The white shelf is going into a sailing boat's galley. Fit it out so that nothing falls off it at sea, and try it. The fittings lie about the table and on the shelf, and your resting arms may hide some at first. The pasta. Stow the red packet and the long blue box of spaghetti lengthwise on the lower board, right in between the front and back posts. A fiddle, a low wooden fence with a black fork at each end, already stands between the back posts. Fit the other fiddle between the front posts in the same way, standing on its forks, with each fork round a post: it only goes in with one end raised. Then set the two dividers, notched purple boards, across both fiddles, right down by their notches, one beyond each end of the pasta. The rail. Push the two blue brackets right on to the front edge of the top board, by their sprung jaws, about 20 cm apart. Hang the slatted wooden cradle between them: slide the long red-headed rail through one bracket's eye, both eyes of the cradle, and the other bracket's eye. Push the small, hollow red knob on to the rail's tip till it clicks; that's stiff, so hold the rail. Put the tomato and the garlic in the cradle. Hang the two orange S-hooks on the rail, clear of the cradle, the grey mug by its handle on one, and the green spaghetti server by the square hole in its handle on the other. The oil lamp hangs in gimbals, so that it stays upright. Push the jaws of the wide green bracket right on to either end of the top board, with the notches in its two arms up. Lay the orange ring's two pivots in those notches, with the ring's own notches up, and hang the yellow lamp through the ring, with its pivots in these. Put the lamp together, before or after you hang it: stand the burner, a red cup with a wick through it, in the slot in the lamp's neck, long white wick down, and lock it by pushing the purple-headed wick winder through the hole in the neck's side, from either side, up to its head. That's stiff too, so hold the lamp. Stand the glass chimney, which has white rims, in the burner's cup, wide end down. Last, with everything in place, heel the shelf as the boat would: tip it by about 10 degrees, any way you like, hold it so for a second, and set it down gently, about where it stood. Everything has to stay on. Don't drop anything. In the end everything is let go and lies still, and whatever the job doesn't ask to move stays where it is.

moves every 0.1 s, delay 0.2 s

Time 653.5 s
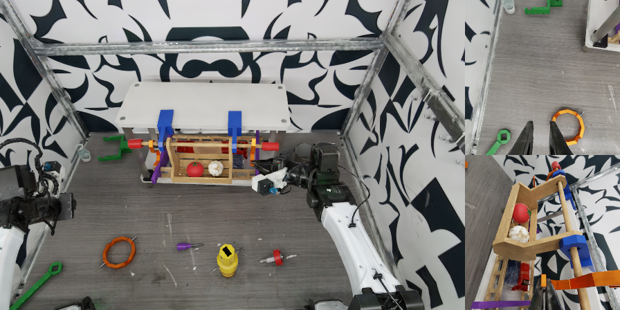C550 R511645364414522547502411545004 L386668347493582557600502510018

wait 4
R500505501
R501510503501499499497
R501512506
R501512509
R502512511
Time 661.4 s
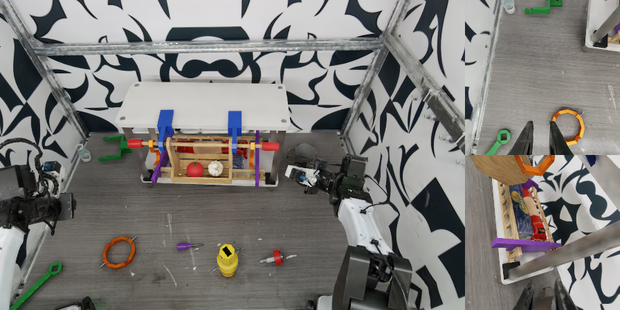C550 R542668379432531566534433566023 L386668347493582557600502510018

R536516536484524506500
R537516537484524506500
R537518536484524507500
R536521533483524507500
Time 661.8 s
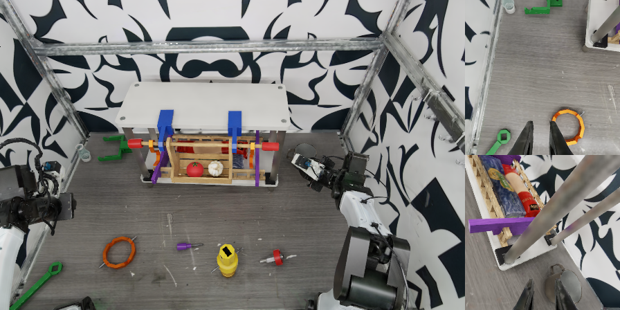C550 R551674388444539573552448568023 L386668347493582557600502510018

R536524531481524508505
R535524531481524508500
R535524531482524508500
R535526530481524508500
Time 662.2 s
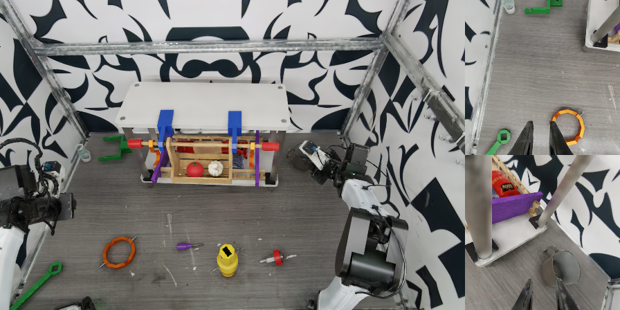C550 R560679398456547576569463563028 L386668347493582557600502510018

R535527529481524508500
R534527528482524508500
R526521519486519506500
R523520515487517505500
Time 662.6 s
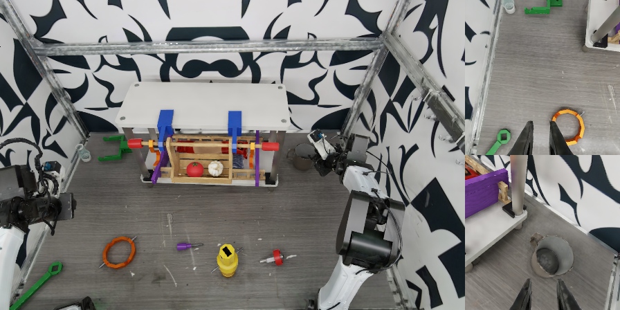C550 R569686408466557575583479553028 L386668347493582557600502510018

R521518514488516504500
R521516517489515504500
R518516513491513503500
R515515510492511503500
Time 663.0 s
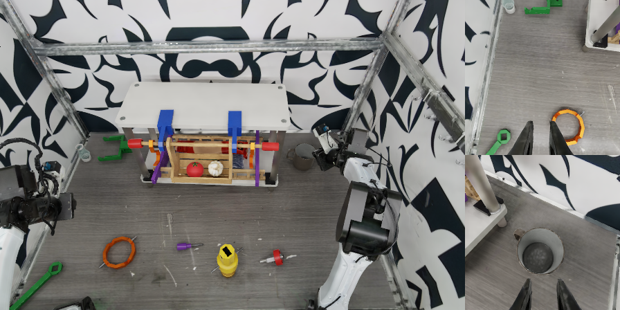C550 R574690413473563573590489543028 L386668347493582557600502510018

R513514508493510502500
R513512509494509501500
R512510508495508501500
R512510508495507501500
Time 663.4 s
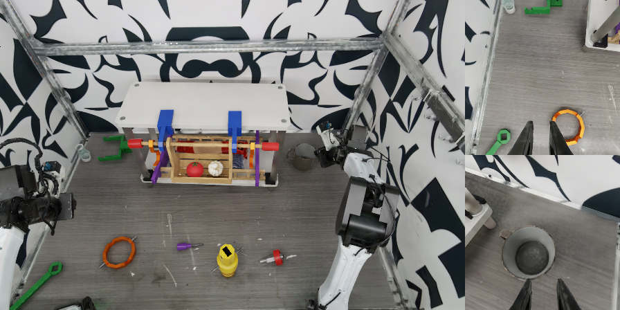C550 R577693415476567570593495536028 L386668347493582557600502510018

R511510508495507501500
R511510508495507500500
R510509505496506500500
R508508503497505499500
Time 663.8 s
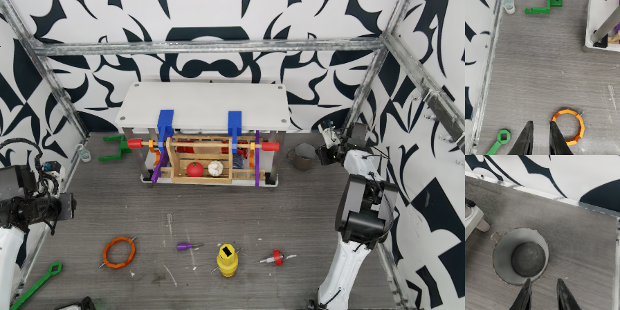C550 R578695418478569569595498532028 L386668347493582557600502510018

R507507502498504499500
R506505502498503499500
R506505503499503499500
R506505503499503498500
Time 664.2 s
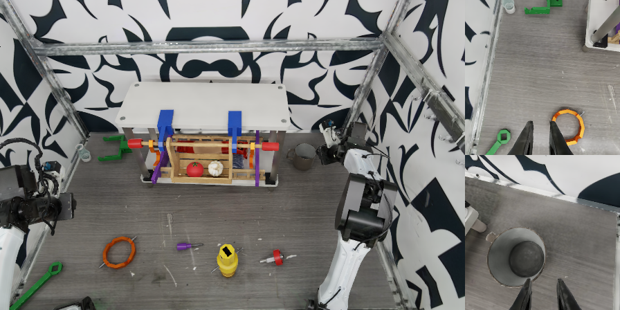C550 R579695418479570568595499531028 L386668347493582557600502510018

R506505503499502498500
R506505503499502498500
R506505503
R506504504
R506504504
R506504504
R506505503
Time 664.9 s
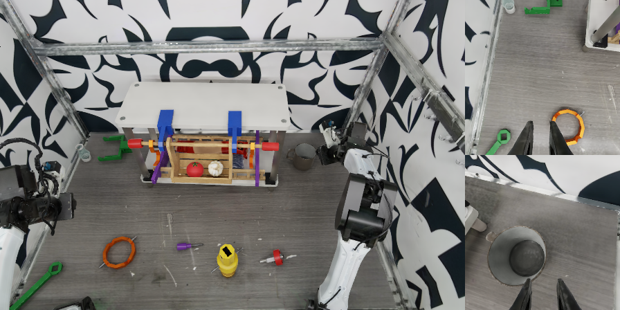C550 R579695417479570568595500530028 L386668347493582557600502510018

R506505503
R508504508501503497500
R510503513503503495500
R508507517504503495500
R506510521504503496500
R502512523504503496500
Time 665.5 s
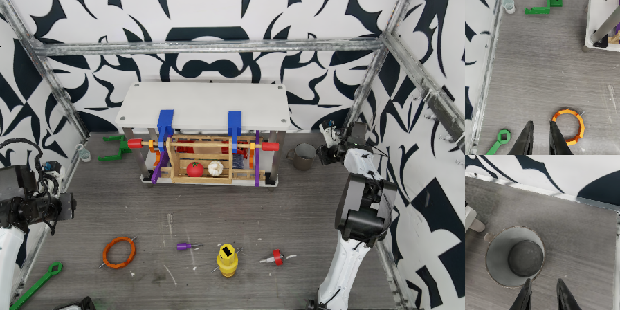C550 R580696418480570568596499530028 L386668347493582557600502510018

R501512524503503497500
R497512523503502497500
R495514522502501498500
R496514516
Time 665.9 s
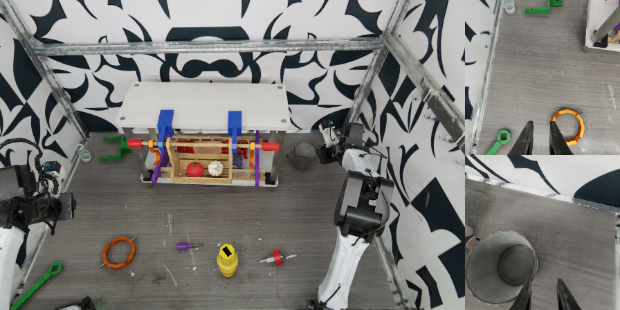C550 R580699423482569570596497528028 L386668347493582557600502510018

R497517513
R497518511
R498519511
R498518509499502498500
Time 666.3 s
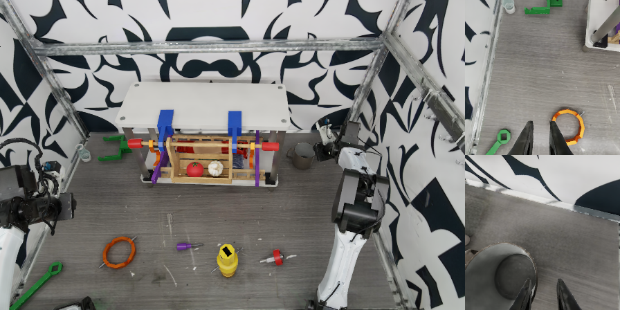C550 R579701427481568571596497529028 L386668347493582557600502510018

R498517504497502499500
R498516499496502500500
R498516496494501501500
R498516493493501501500
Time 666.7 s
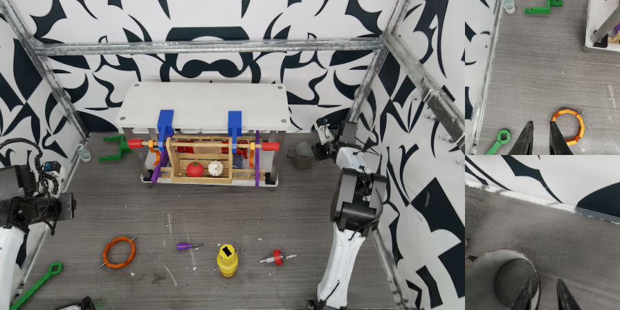C550 R578702428481567571596497529028 L386668347493582557600502510018

R498516494494501501500
R498516494494501501500
R498516495494501501500
R498516495494501501500
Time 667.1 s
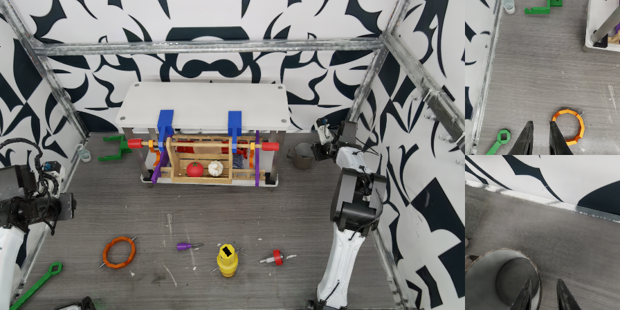C550 R578702428480568571596497529028 L386668347493582557600502510018

R498515495495501501500
R498515495495501500500
R498515495495501500500
R498516495495501500500
R498515495495501500500
R498516495495501500500
R498516495495501500500
R498515495495501500500
R498515495495501500500
R498515495495501500500
R498516495495501500500
R498515495495501500500
R498515495495500500500
R498515495495500500500
R498515495495501500500
R498515495495501500500
R498515495495501500500
R498515495495500500500
R498515495495500500500
R498515495495500500500
R498515495495500500500
R498515495495501500500
R498515496495501500500
R499514496495500500500
R499514496496501500500
R500513496496501500500
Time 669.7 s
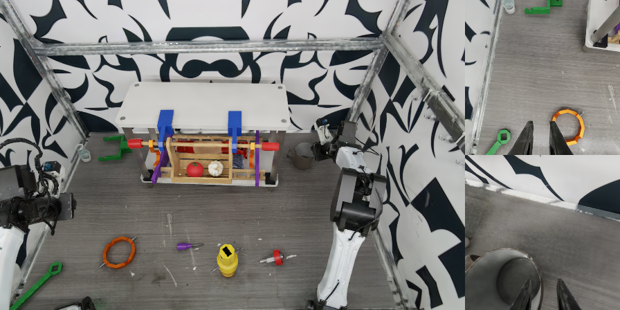C550 R577702428480569570596498529028 L386668347493582557600502510018

R500513496496501500500
R500513496496501500500
R500513496496501500500
R500513496496501500500
R500513496496501500500
R500513496496501500500
R500513496496500500500
R500512496497500500500
R499512496497500500500
R499512496497500500500
R500512496497500500500
R500512496497500500500
R499512496497500500500
R499512496497500500500
R500512496497500500500
R500512496497500500500
R500512496497500501500
R499512496497500501500
R500511496497500500500
R500511496497500500500
R500512496497500500500
R500512496497500500500
R500511496497500500500
R500511496497500500500
R500512496497500500500
R500511496497500500500
R500511496497500500500
R500511496497500500500
R500511496497500500500
R500511496497500500500
R499511496
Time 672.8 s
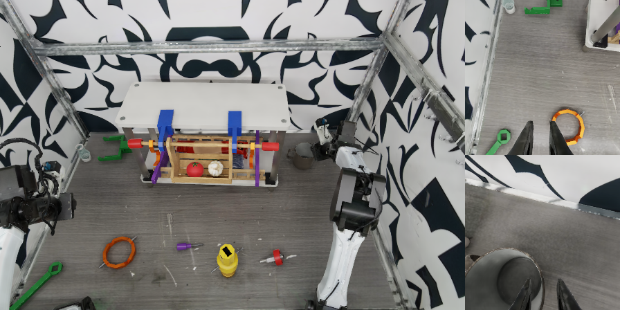C550 R577702428480569570596498529028 L386668347493582557600502510018

R500508497
R500492503503499500500
R502472512510499499500
R502464516512499498500
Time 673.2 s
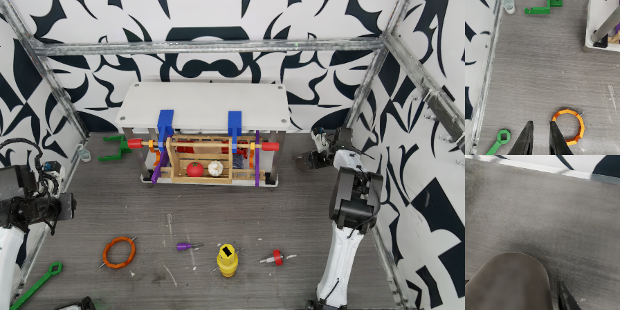C550 R577714422480578560596504527028 L386668347493582557600502510018

R502464516512499498500
R502464517513499498500
R502464516513499498500
R505455508513498498500
R508446499513498498500
R510437493513499498500
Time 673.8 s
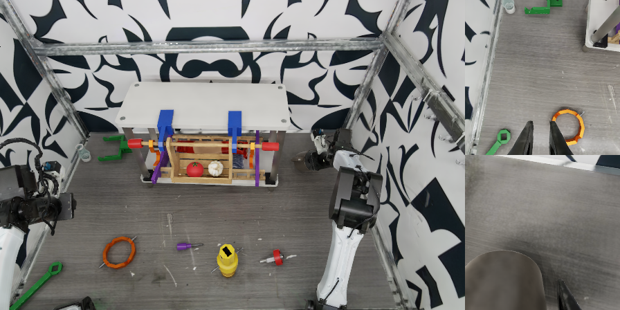C550 R577715422480578559596504527028 L386668347493582557600502510018

R511428490513499498500
R512428500515499498500
R510430517518503497500
R506438528518505497500
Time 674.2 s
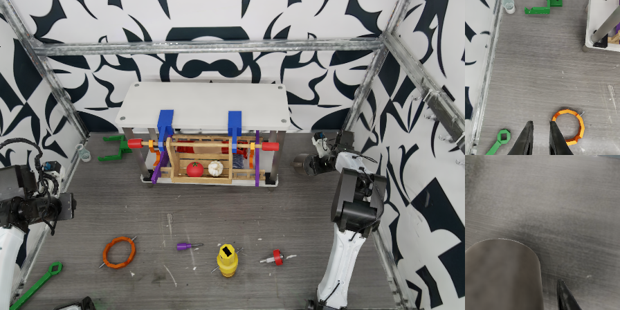C550 R578712415480580556596505526028 L386668347493582557600502510018

R504442533517507497500
R505441536518508497500
R504445535517507497500
R506453531516507498500
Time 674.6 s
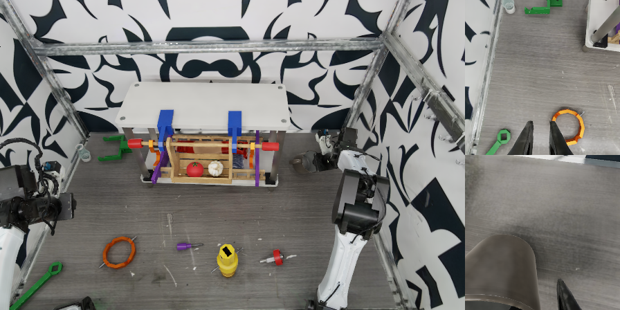C550 R579707418485579559598503521028 L386668347493582557600502510018

R509458530515508498500
R510461529514509498500
R508461530514509498500
R507460529515507498500
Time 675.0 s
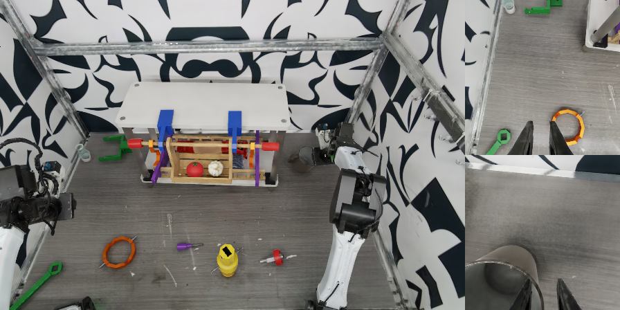C550 R579706421490579560599502514028 L386668347493582557600502510018

R506459526515505498500
R507458524515503498500
R507458523515502498500
R506458523516501498500
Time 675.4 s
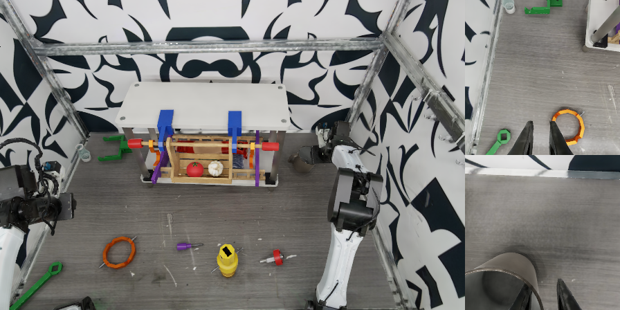C550 R579707422493580560600502508028 L386668347493582557600502510018

R506458522515500498500
R505458522515500498500
R505458522515500498500
R505458522515500498500
R505458522515500498500
R505458522515500498500
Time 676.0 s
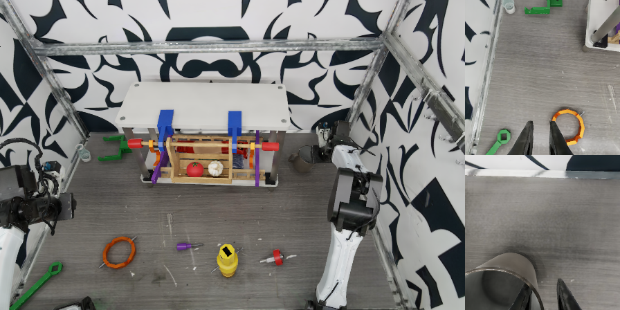C550 R579707422494580560600502508028 L386668347493582557600502510018

R505461521515500498500
R504467516513500498500
R503473512510500499500
R502475509509500499500
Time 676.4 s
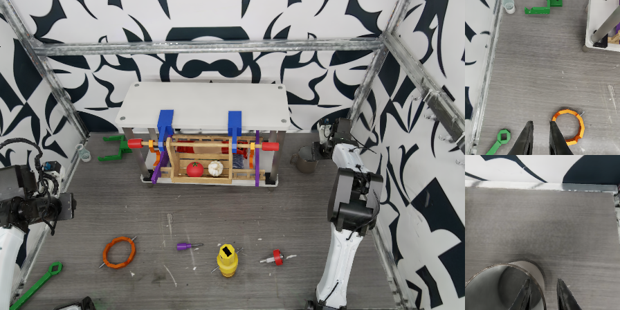C550 R580703426495576565600500508028 L386668347493582557600502510018

R502476509508500499500
R501476509508500499500
R502476508508500499500
R502476508508500499500
R502476508508500499500
R502476508508500499500
R502476508508500499500
R501477507507500499500
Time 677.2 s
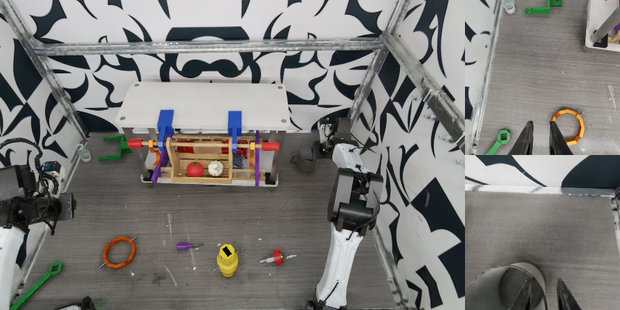C550 R580703426495575566600500507028 L386668347493582557600502510018

R500480505506499499500
R500482503505499500500
R500485502503499500500
R499487501
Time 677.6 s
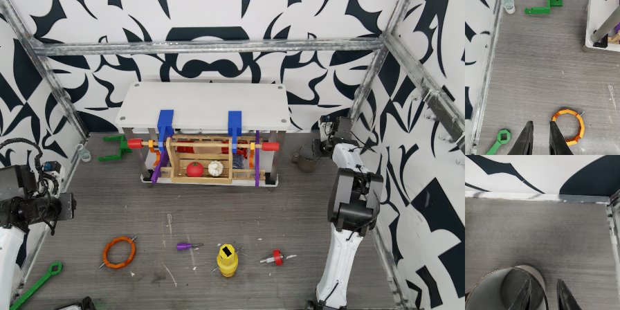C550 R581700428496573568600499507028 L386668347493582557600502510018

R498488501
R498490500
R498492499
R497492499
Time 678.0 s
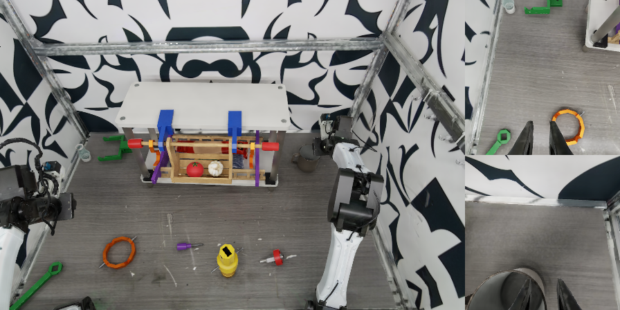C550 R581699429496572569600499507028 L386668347493582557600502510018

R497492499
R498492499
R498492499
R498492499
R497492499
R498492499
R498493498
R498493498
R497488500501504501500
R497484502501510502500
R500483505501516501500
R501484507500519500500
R502489504499515499500
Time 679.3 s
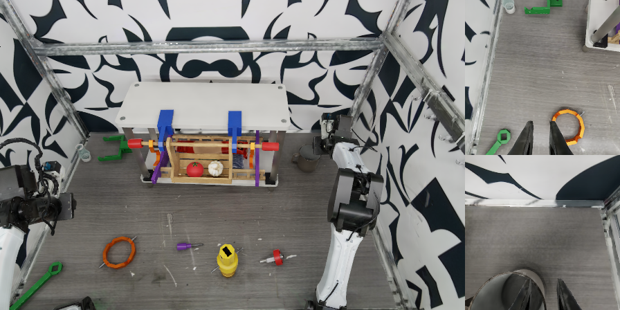C550 R581697430500571570600500500028 L386668347493582557600502510018

R504499501498515499500
R506510499497516500500
R507513498496515500500
R504515500497515500500
